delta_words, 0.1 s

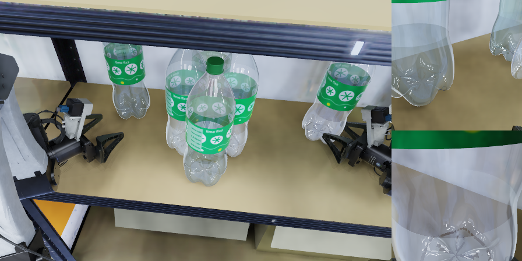R 386 506 504, -57 11 81, 82 2 58, 78. L -203 501 493, 69 11 71, 72 0 -70, 91. Camera 549, 3 72 70, 100 -3 0

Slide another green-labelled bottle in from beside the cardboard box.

R left 50 up 5 away 1 tipaway 2 ccw 11 tipleft 1 close 1 L left 6 away 28 tipaway 1 tipright 2 open 1
